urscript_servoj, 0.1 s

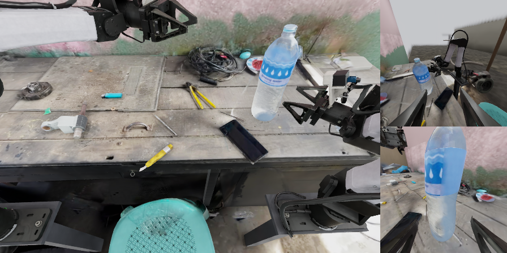R joints -34 88 17 55 -75 -17, 305 -397 137, 74 67 -7, 67 -74 3, 91. L joints -37 127 113 15 79 -2, 334 -64 336, -42 -91 0, -91 42 0, 56. Camera -95 -56 483, 64 -3 -77, -3 -100 1
servoj([-0.5883, 1.5399, 0.2901, 0.9537, -1.3069, -0.3035]) # right
rq_move(2) # right
servoj([-0.6390, 2.2103, 1.9747, 0.2624, 1.3740, -0.0297]) # left
rq_move(99) # left

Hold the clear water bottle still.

servoj([-0.5874, 1.5452, 0.2648, 0.9680, -1.3062, -0.2896]) # right
rq_move(1) # right
rq_move(100) # left
